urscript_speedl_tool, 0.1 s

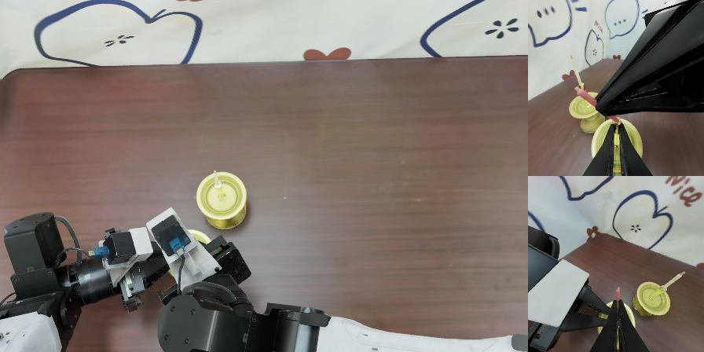R -111 668 146, -51 44 74, 82 -1 58, 3. L -114 721 140, 92 19 35, 36 -1 -93, 9. Camera 825, 0 95 33, 100 0 0

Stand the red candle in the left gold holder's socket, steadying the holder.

speedl(in_tool([0.004, 0.001, 0.006, 0.00, 0.00, 0.00]), a=5) # right
rq_move(255) # right
speedl(in_tool([0.000, 0.000, 0.000, 0.00, 0.00, 0.00]), a=5) # left
rq_move(249) # left
